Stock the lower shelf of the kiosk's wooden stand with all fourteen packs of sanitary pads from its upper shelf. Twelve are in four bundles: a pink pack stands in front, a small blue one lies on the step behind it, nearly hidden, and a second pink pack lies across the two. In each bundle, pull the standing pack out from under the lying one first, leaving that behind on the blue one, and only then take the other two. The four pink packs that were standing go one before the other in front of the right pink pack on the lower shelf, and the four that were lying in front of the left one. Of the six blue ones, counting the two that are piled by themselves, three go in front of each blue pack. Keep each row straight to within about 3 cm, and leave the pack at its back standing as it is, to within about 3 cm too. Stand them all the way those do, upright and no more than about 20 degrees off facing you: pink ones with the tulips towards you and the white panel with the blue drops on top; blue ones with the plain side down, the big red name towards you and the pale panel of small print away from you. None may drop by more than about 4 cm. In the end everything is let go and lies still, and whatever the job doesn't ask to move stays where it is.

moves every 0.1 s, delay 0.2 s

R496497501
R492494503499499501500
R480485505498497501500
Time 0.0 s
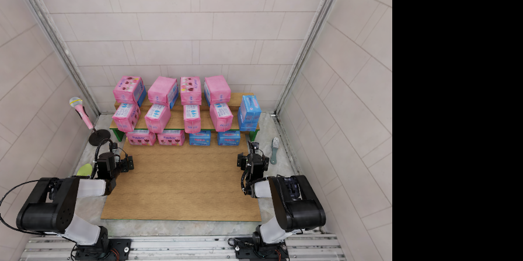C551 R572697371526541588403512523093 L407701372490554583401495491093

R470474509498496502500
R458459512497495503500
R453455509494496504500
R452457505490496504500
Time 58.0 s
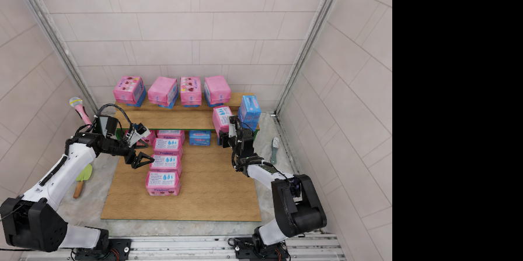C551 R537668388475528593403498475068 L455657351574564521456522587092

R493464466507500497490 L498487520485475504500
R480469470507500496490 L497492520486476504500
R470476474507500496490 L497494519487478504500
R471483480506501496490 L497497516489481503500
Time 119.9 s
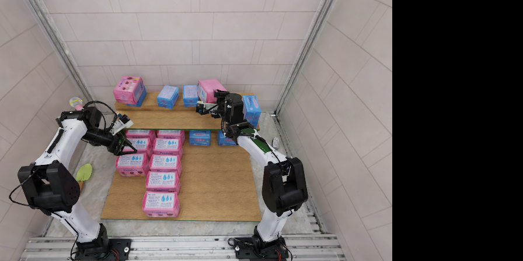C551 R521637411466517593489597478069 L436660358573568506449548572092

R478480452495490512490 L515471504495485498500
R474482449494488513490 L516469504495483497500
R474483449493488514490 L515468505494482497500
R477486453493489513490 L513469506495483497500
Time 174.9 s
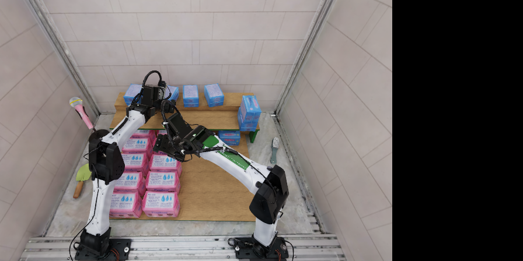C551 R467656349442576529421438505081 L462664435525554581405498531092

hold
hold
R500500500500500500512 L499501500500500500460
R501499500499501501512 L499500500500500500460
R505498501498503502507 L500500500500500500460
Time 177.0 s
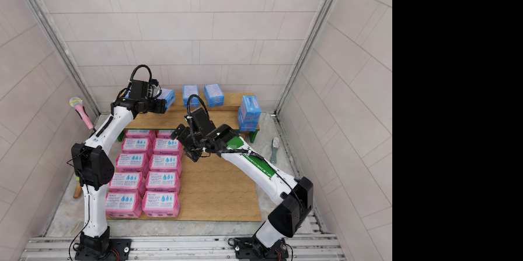C551 R483648352441571537438430536092 L458656421533564569407509536071

R507506499495505502500 L511481460495507490490
R507506500495505502500 L514484460495508490490
R508506501495506502500 L518483459495508490490
R511506500494507503500 L521484451493509489490
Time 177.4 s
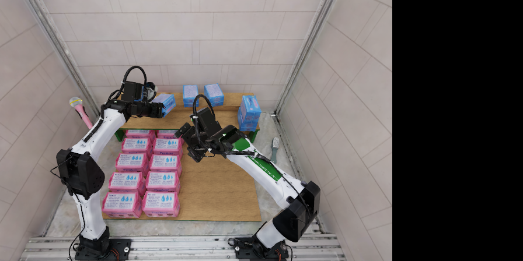C551 R486646352440570539445429543092 L459652407544567560411522541071

R508505500496505502500 L519480461496508490490
R508505500496505502500 L521480459496509489490
R507505500495505502500 L521483456495509489490
R510506500494507503500 L523488449493510488490
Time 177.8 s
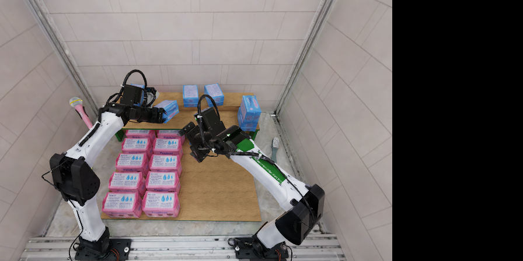C551 R489645352441569541450428548092 L463653397552568552416531544071

R508507500495505502500 L519485459496508490490
R508507499495505502500 L520485460495509489490
R509506499494506502500 L521488459494509488490
R510506500494507503500 L524493454492510487490
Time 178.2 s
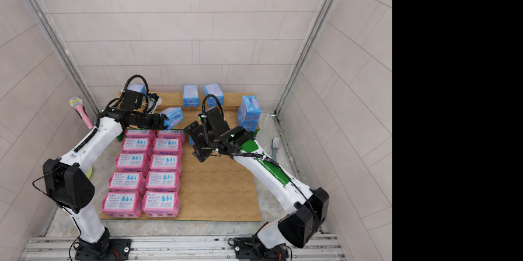C551 R492644353441568543455428553092 L468653386560568542421541547071

R511507500493508503500 L527498452491512487490
R511509500493508503500 L529499455492512486490
R509509501493507503500 L526497463494511486490
R505512503493507503500 L523499468495509488490
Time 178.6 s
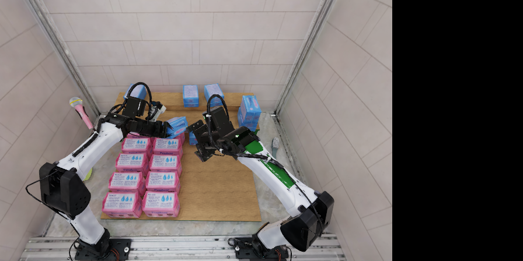C551 R495643353441567545461428558092 L474658375568567529428552546071

R502514504493507503500 L519496474496508489490
R500515505493506503500 L516495476498507490490
R499513504494505502500 L512490481500506491490
R496515506495504501500 L510488484501505492490
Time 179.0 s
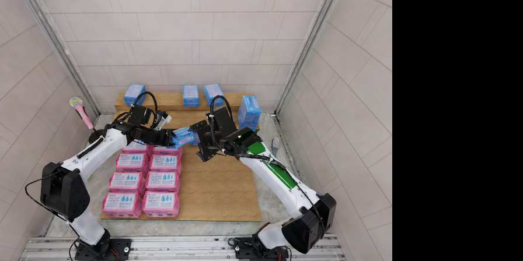C551 R497644354442567546468430564092 L480664367574565518435562545071

R493518507495503501500 L509485486502504493490
R492521507495503500500 L508486486502504494490
R492524508495502499500 L507488486501504494490
R492525508495502499500 L506488486501504494490
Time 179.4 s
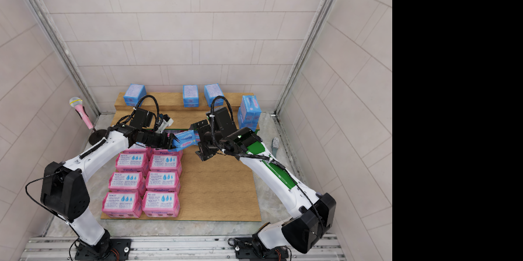C551 R497644355442566547473430566092 L481666364576563514438565544071

R491524507495502498500 L505487488502503494490
R491524507495501498500 L505486488502503495490
R491523506496501498500 L505484489503503495490
R492520504496500498500 L505483489503503495490
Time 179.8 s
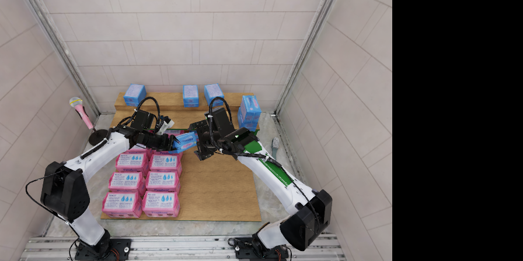C551 R496646357442566547475430568092 L482667363577563513439566544071

R494518502497500498500 L504483490503503495490
R495518501497500497500 L504484490503503495490
R495518501496500497500 L503486492503503496490
R495519500496500497500 L503491495502502497490
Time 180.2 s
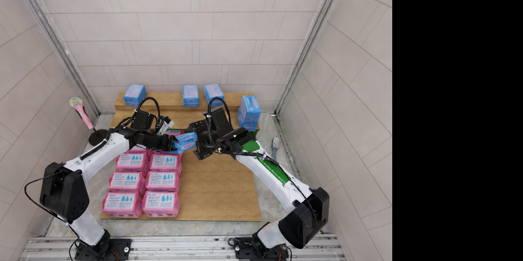C551 R495647358441566547476430568092 L482666362577562513440566544071

R496517500497500497500 L502498498
R499511500 L500502499
R500504501 L500503500
hold
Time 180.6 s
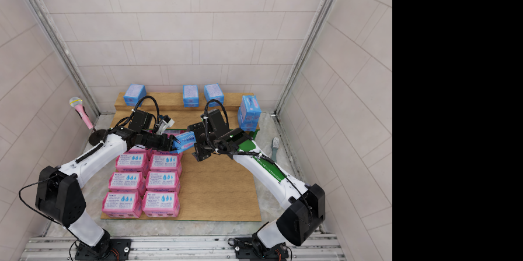C551 R494651358443569545474433570092 L483663360580559512443567547071

hold
hold
hold
hold
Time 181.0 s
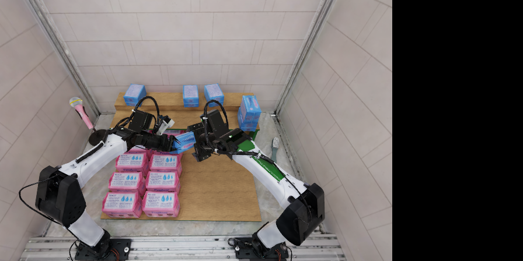C551 R494651358443569545474433570092 L483663360580559512443567547071

R498502502
R496505503
R491510507
R488513509
R488514509
R490512509
R492507507
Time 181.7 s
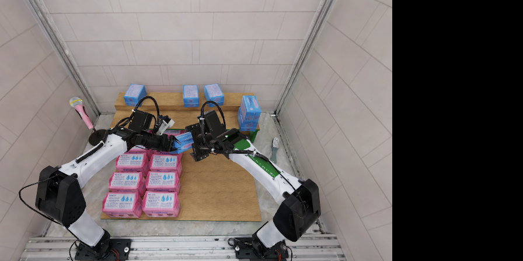C551 R492655360443569545474434570092 L483663360580559512443567547071

R493505507
R493504505
R494505505
R494505504
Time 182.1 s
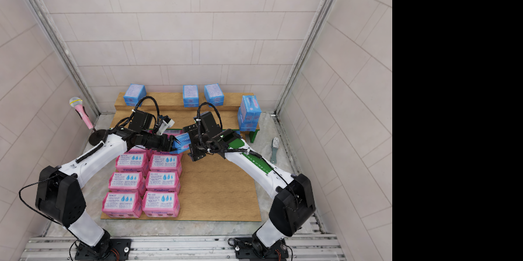C551 R489658362443569545474433570092 L483663360580559512443567547071

R494505504
R496504503
R498502502
hold
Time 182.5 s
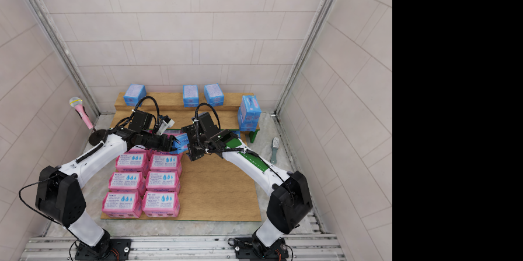C551 R487659363443569545474433570092 L483663360580559512443567547071

hold
hold
R500501500499500500460
R500501500499500500460
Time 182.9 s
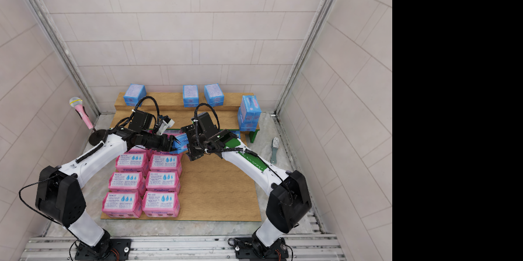C551 R487660364443569545474433570092 L483663360580559512443567547071

R500501500499500500460
R500501500499500500460
R500500500500500500460
R500500500500500500460
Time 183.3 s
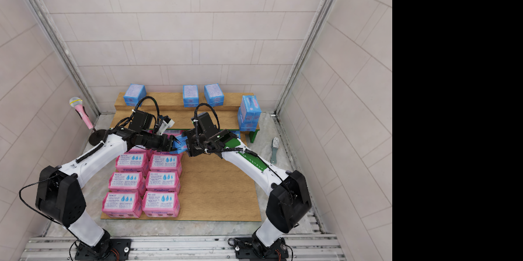C551 R487660364443569545474433570057 L483663360580559512443568547071

R500500500500500500460
hold
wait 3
L499500500500500500523
L500500500500500500523
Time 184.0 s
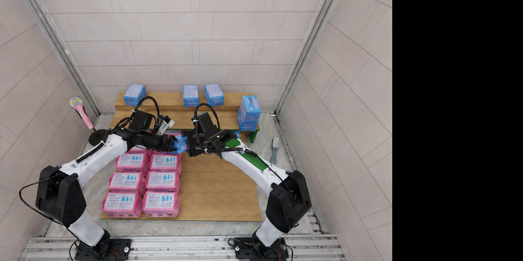C551 R487660364443569545474433570057 L483663360580559512443568547071

L500500500500500500520
hold
R500498500
R500498500
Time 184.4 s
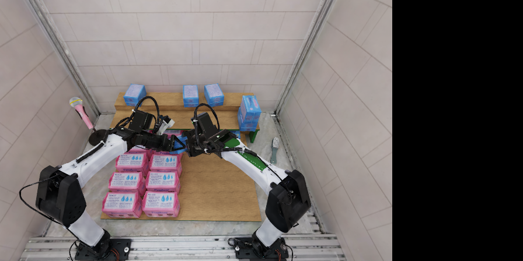C551 R487660364444569545474434570057 L483663361580559512443567547092

R500498500 L497499499
R500498500 L496498499
R500498500 L487492497
R500498500 L480486494
R501499501 L471478492
R502500501499500500490 L467469490
R510504504497502498490 L468468490503499500500
R518509507494504496490 L471473490505498501500
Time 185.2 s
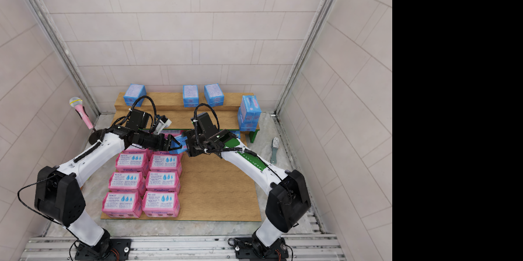C551 R487660364444569545474434570057 L480663361579560512442567546092

R530514508490507492490 L475482496508496502500
R539515510487510490490 L477488505512493503500
R543515508485511489490 L473496517514490504500
R545515505484511488490 L470500528517488505500
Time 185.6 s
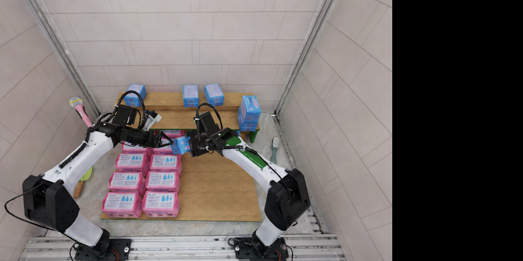C551 R492663365449574543475439575057 L471655361578559518440564549093

R537514502486509489490 L474499528515489504500
R537515500486509489490 L474497531517489505500
R540517500485510488490 L473495532518489505500
R537514501487509490490 L474494529517490504500
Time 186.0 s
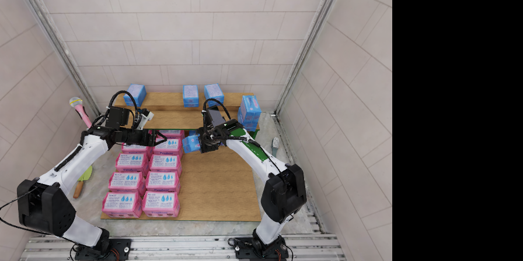C551 R504667368460584537478452585057 L463657368573560533433555549093

R541515500485510489490 L470493531518489505500
R543516497484510488490 L469492533520488505500
R536514496486508490490 L474492528517490504500
R540515495485509489490 L473492530518489505500
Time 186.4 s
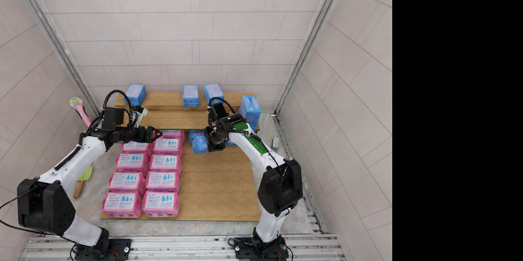C551 R513671370470590531482463591057 L457658376567558546426546549093

R543515494483510488490 L472491533519488505500
R539512496486509489490 L474494529517489504500
R541515499486509489490 L472497530516489504500
R542517500485509489490 L472500532516489505500
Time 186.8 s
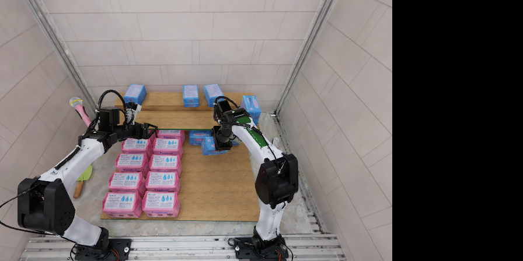C551 R523674371480596521488476596057 L449657385559552561419534548093

R541516502485508489490 L473501531516489505500
R538523505486507489490 L469500533517487505500
R533528505486506490490 L466498535519486505500
R524524502488504492490 L470495530517488504500
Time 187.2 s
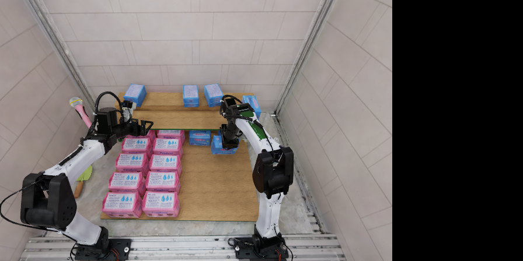C551 R536680376491599512498488599057 L441658395549544575413523543093

R517527501490502494490 L468492529518488505500
R513528499492501495490 L465488529520487506500
R509521498494501496490 L470488523517489505500
R508523499495500497490 L468490524517488506500
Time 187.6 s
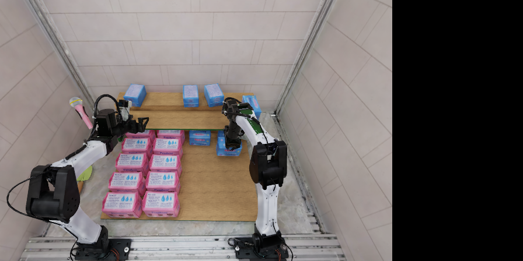C551 R541688379497600504502496600057 L433659404539535585408513536093

R509523498495500497490 L469490524518487506500
R509521496495500497490 L473491520515489505500
R509517495495500497490 L475496519515489503500
R508513494495500497490 L479497517515490502500
